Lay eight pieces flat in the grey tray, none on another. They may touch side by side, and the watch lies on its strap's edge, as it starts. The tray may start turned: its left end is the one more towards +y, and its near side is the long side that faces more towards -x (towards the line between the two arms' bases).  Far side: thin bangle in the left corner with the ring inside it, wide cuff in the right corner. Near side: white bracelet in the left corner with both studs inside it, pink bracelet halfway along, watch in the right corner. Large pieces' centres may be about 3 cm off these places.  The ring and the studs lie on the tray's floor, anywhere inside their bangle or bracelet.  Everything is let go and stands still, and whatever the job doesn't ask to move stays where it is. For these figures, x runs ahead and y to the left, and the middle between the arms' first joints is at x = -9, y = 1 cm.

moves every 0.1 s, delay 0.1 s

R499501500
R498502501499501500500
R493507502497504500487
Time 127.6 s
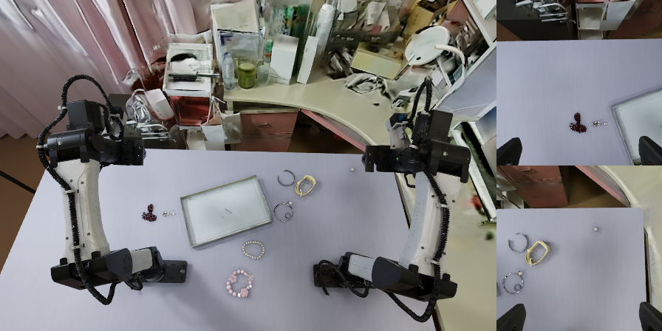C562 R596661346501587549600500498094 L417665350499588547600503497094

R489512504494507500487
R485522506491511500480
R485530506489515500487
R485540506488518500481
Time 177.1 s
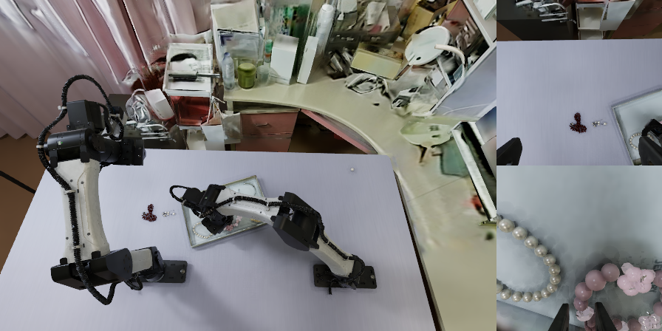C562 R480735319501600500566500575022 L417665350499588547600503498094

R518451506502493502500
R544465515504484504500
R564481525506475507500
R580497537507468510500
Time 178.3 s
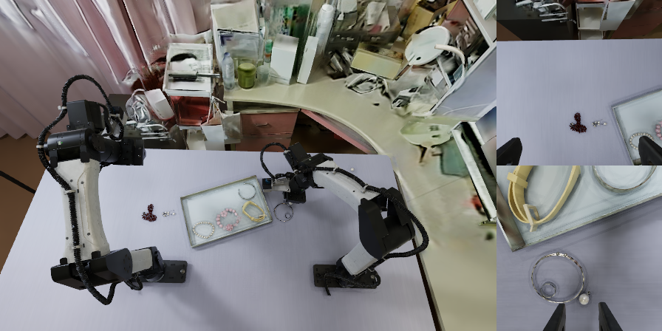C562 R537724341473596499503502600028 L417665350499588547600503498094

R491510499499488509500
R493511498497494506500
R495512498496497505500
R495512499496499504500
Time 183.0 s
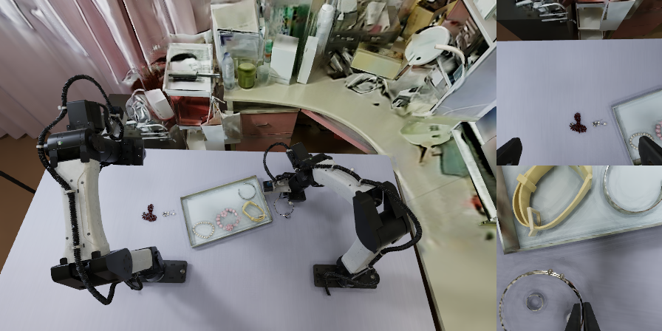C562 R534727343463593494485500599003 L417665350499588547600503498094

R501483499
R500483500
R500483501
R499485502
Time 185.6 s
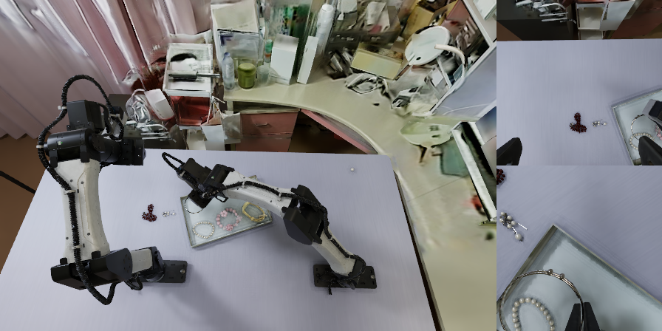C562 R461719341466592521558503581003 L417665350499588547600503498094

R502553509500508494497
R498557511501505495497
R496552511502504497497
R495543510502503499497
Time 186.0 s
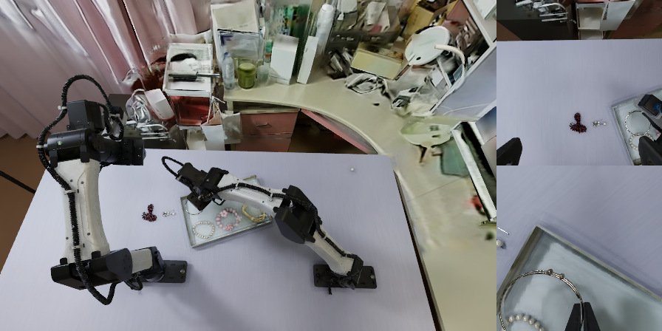C562 R461728342472594521564502577003 L417665350499588547600503498094

R496531509503503500497
R495525509503502500497
R497525508503502500497
R498525507503502499497
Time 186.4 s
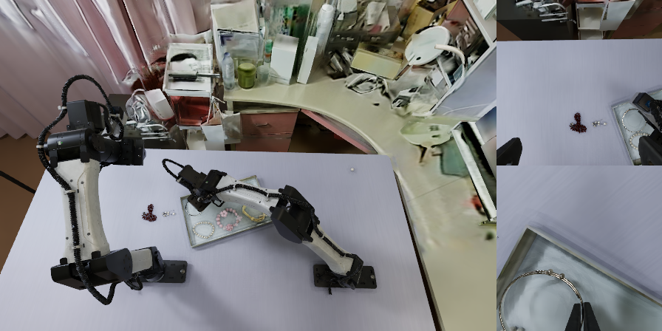C562 R461731342472594521565502576003 L417665350499588547600503498094

R498526507503502499497
R498525507503502499497
R499523506502502499497
R498516504
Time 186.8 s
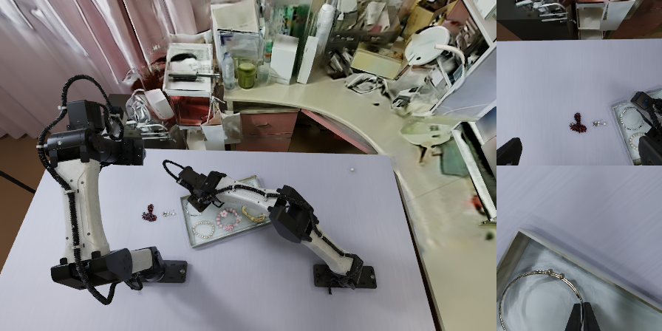C562 R460734343473594523565501576003 L417665350499588547600503498094

R497505503
R497499502
hold
hold
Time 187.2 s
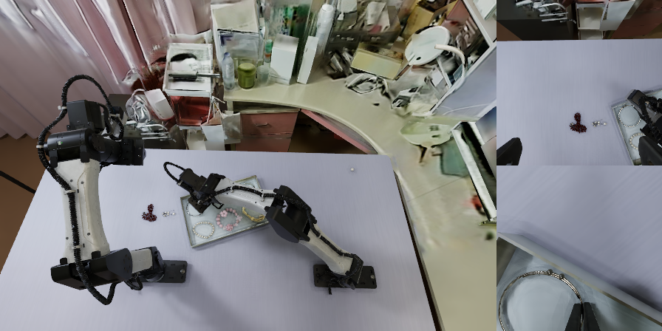C562 R460737344473593524566500575003 L417665350499588547600503498094

hold
hold
R501500499500500499515
R501500499500500499515
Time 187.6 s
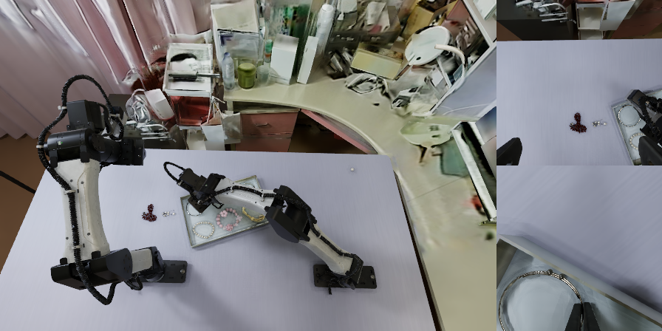C562 R460737344473593524566500575004 L417665350499588547600503498094

R501500500500500499512
hold
hold
hold
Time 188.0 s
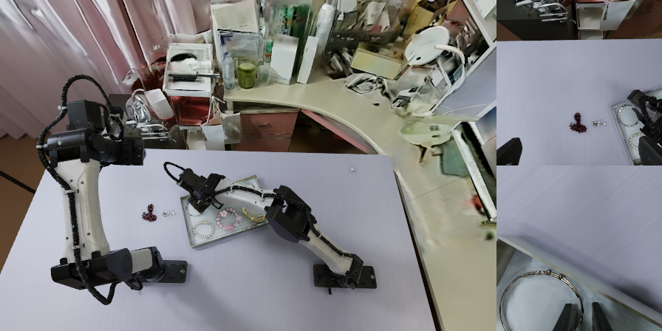C562 R460737344473593524566499575017 L417665350499588547600503498094

R501495500
R500490499
R500474499
R500459500
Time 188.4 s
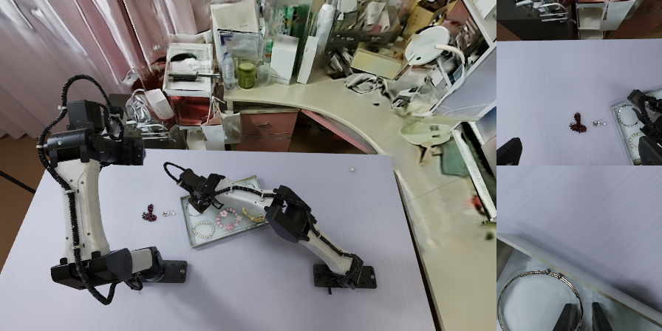C562 R460737344474593524566499575017 L417665350499588547600503498094

R502446500
R507441498
R527451493499501499500
R545458490
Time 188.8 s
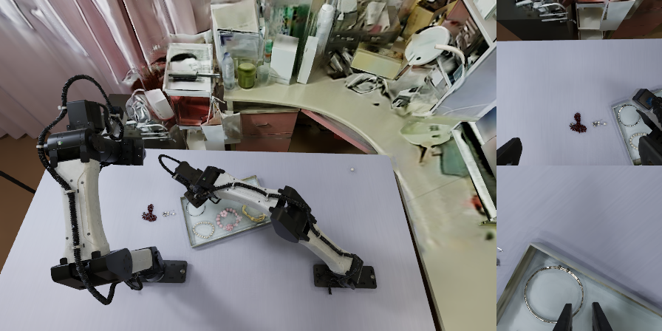C562 R459726345473593525566499575017 L417665350499588547600503498094

R569467486499503500508
R579466490501505503508
R580466494504506508509
R574468496505505510505
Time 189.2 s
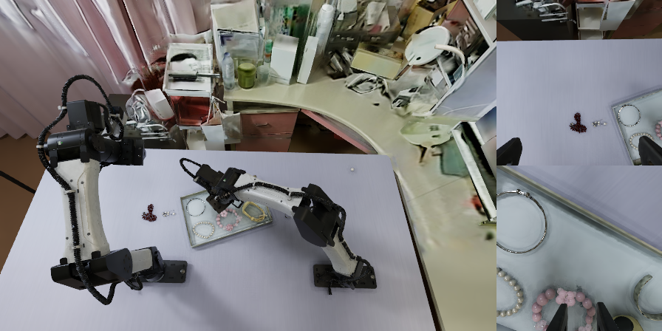C562 R480724338483596521569497573025 L417665350499588547600503498094

R572474494506504511508
R572479493506503510505
R574491491505502509500
R574500491504502509500
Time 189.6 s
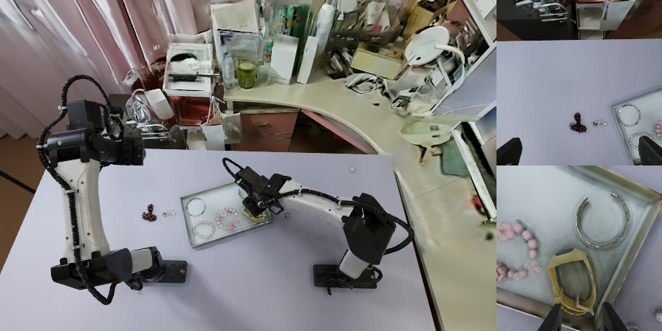C562 R513720334484596524576496565034 L417665350499588547600503498094

R565509491504500508500
R557514491503499508500
R531508494504496508500
R513502498504495508500
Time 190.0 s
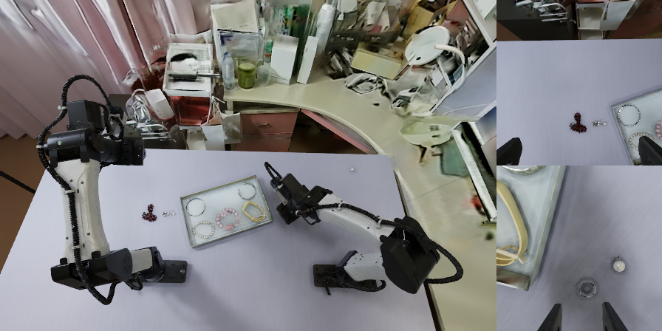C562 R537726331486596526581496559034 L417665350499588547600503498094

R496494501505494509500
R491492502504494509500
R491491501503495508500
R492491500503496507500
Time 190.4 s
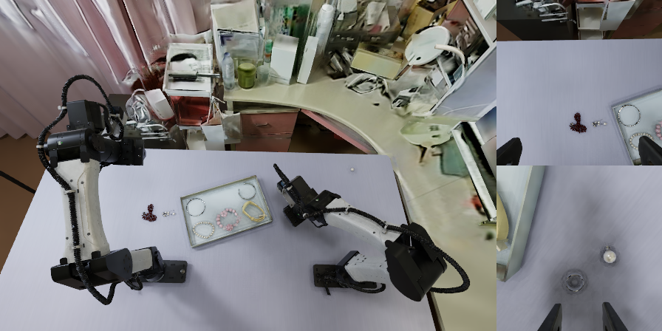C562 R543728330484595527580496560034 L417665350499588547600503498094

R492492500503496507500
R492492500503496507500
R494493500502497506500
R496496500501498503500
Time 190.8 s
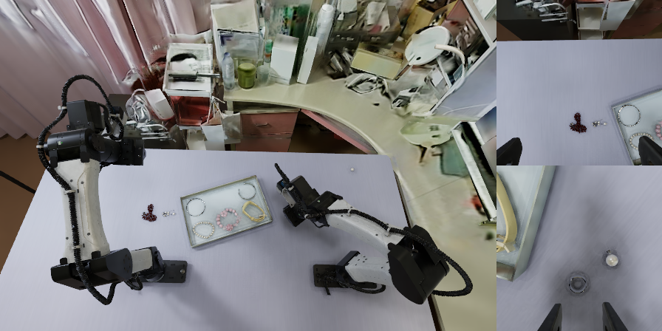C562 R542727330480594528579498562034 L417665350499588547600503498094

R498499499
hold
hold
hold
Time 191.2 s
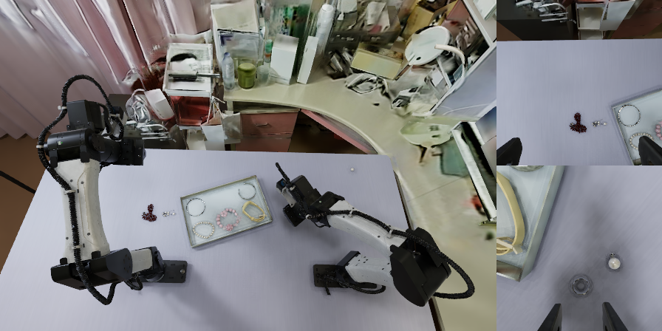C562 R541726330478593529578500563034 L417665350499588547600503498094

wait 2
R500505501
R499510501
R499519503
R498526504
R498530504
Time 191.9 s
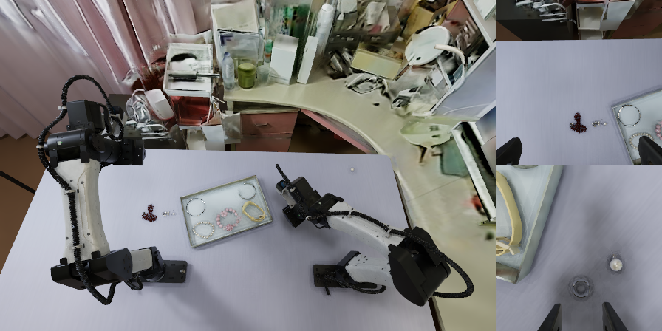C562 R541729330477593529578500563034 L417665350499588547600503498094

R497529503
R497520504
R497514505
R497507505
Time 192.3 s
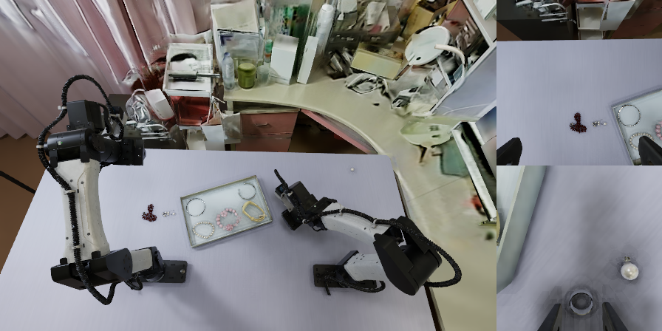C562 R541737330478593528578500563034 L417665350499588547600503498094

R498506504
R499505501
R501506500
R501506499
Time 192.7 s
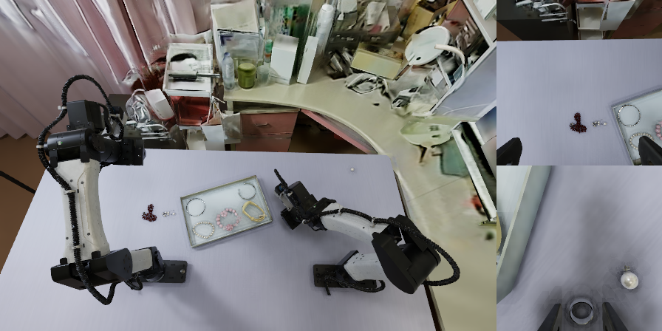C562 R540737331476592530578500563034 L417665350499588547600503498094

R502506499
R501505499
R501503500
hold
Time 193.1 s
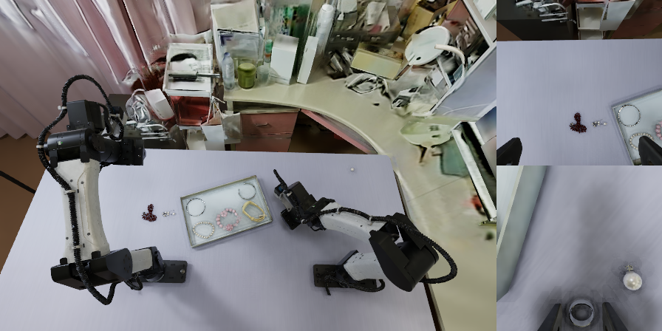C562 R540738331478593529578500563034 L417665350499588547600503498094

hold
hold
hold
R500500501500500500466
R500500500500500500466
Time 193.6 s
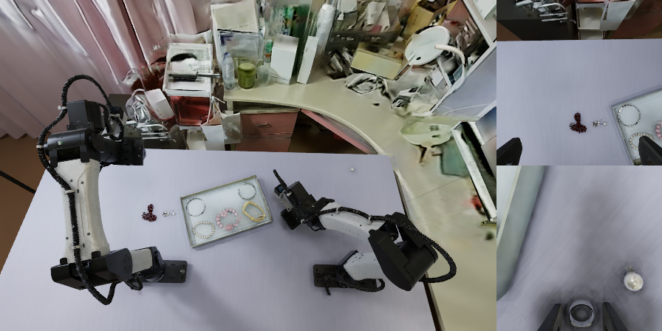C562 R540738331478593529578500563027 L417665350499588547600503498094

R500500500500500500480
R500500500500500500480
R500500500500500500480
R500494500
R500488500
R500472500
R500456500
R499452502
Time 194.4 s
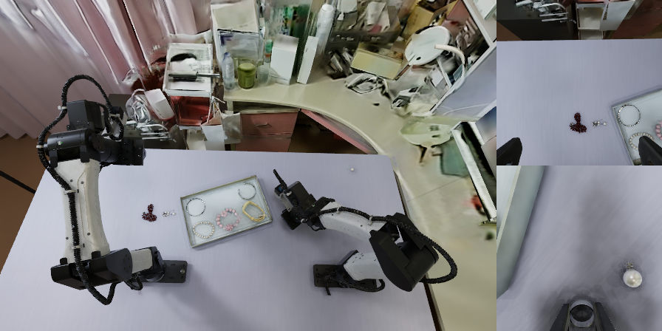C562 R540736331478593528578500563020 L417665350499588547600503498094

R501460499
R505480493497500498490
R507491491496500497490
R505492494
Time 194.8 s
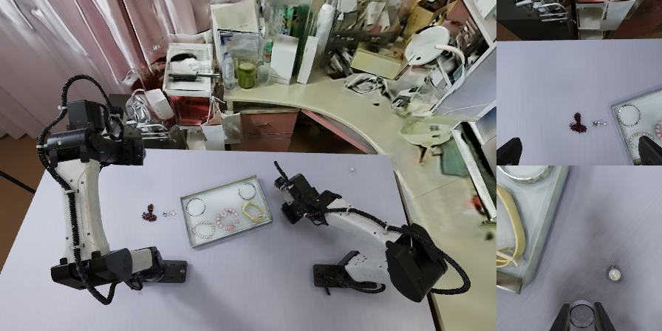C562 R539727332477593530578500563020 L417665350499588547600503498094

R502490497
R501489499
R500489500
R500490500
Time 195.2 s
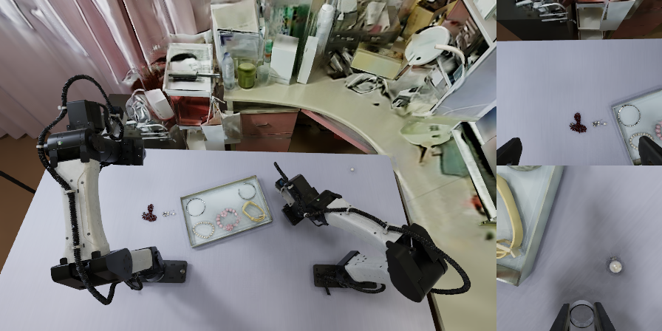C562 R540727331478594528578500563020 L417665350499588547600503498094

R500493500
R501497499
hold
hold
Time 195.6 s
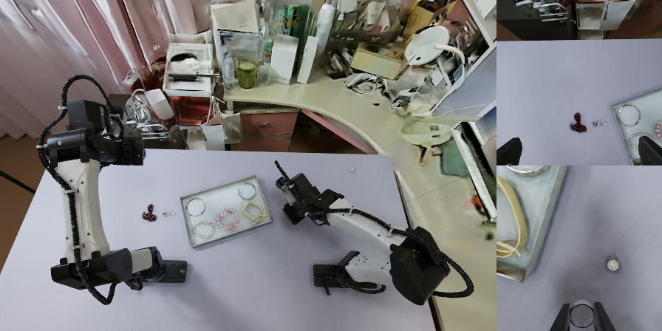C562 R540725331478593528578500563020 L417665350499588547600503498094

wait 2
R495499501
R492498502
R473498503501497501490
R457499503500495500490
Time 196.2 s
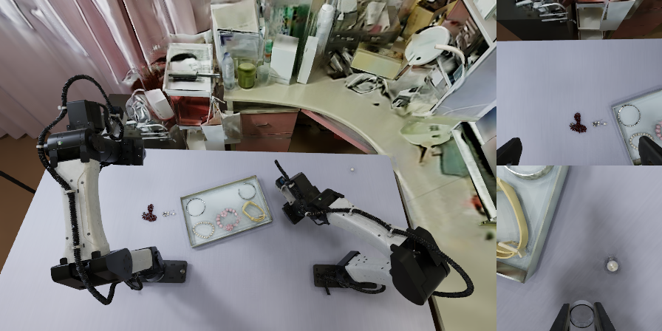C562 R539723332477593529578500563020 L417665350499588547600503498094

R436504504499494499490
R425506506499494499490
R420507509501495499490
R418507510502496499490
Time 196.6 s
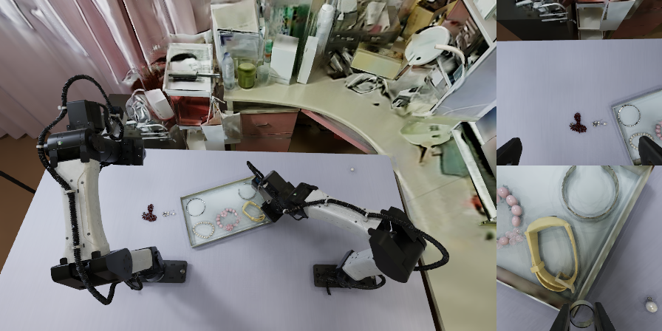C562 R518722332473593524569502572020 L417665350499588547600503498094

R419507511502496499490
R420509510501495498490
R424512507501495497490
R426516504500494495490
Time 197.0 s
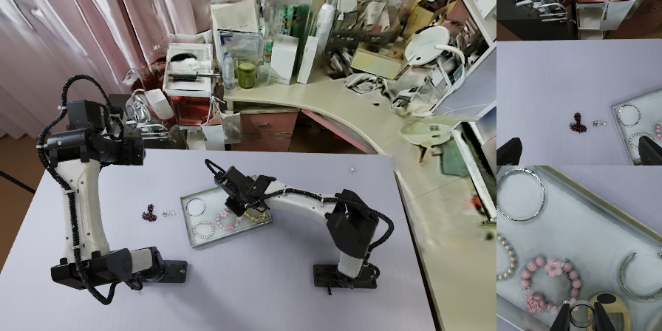C562 R492720335468592523562502578020 L417665350499588547600503498094

R430519502499494493490
R433520502499494493490
R451526500499495492490
R468531497498496491490
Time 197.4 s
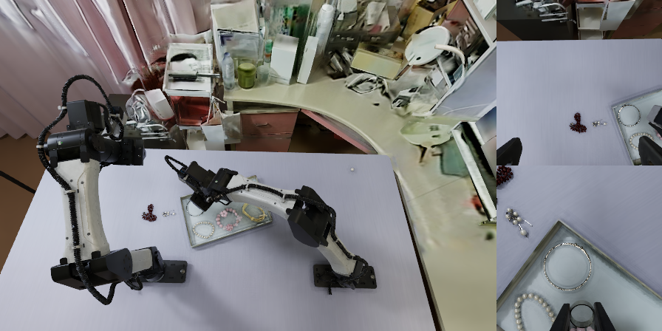C562 R460718339462590522555503584020 L417665350499588547600503498094

R490543494498498489490
R500551494498499490490
R506556493498499490490
R506558494499499492490
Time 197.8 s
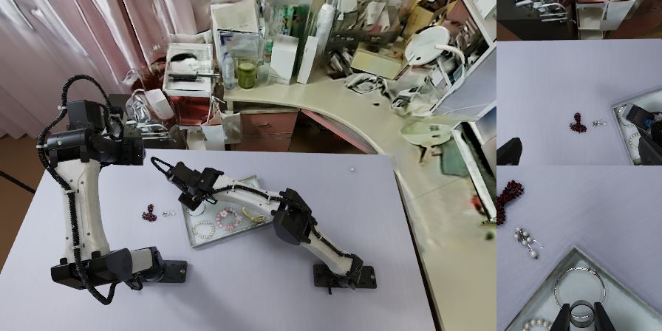C562 R453722340464591520553503585020 L417665350499588547600503498094

R504554495499499493490
R501548496500500495490
R498537498501500497490
R498532498
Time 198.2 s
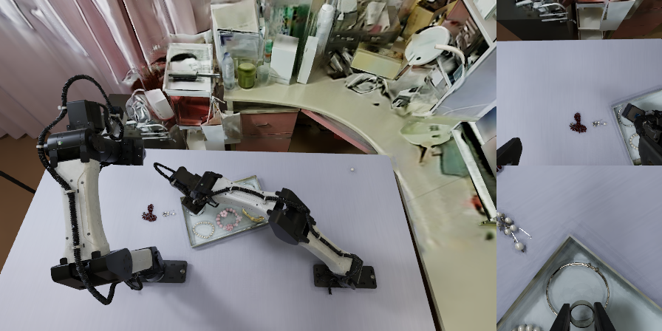C562 R455729339467593518553502585020 L417665350499588547600503498094

R498530498501500497490
R499530497501500497490
R500529497501500496490
R500529497501500496490
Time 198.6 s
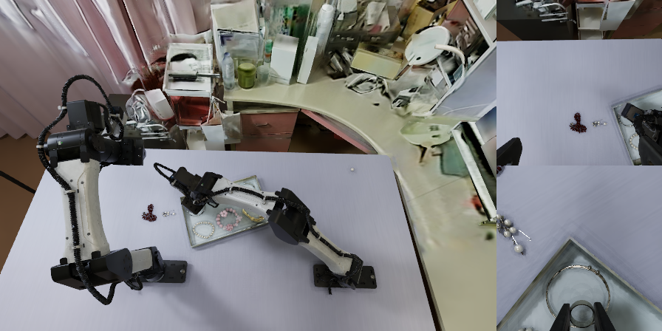C562 R454729339467592518553502585020 L417665350499588547600503498094

R501527497501500496490
R502520499500500497490
R501508501
R499498503
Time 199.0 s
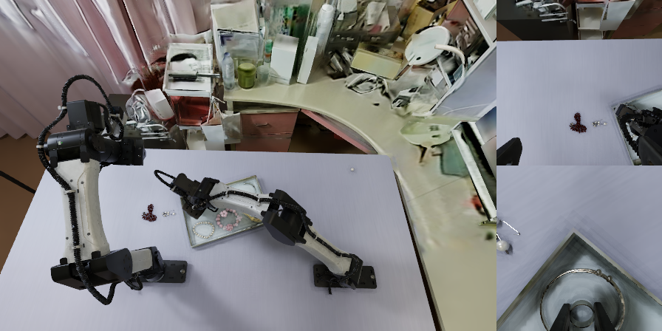C562 R454737337470594518552500586020 L417665350499588547600503498094

R499497503
R500497502
R500497502
R500497502
R500497501
R500497500
R499498500
R500498500
R499498500
R499498500
R499498500
R499498500
R499498500500500500515
R499498500500500500515
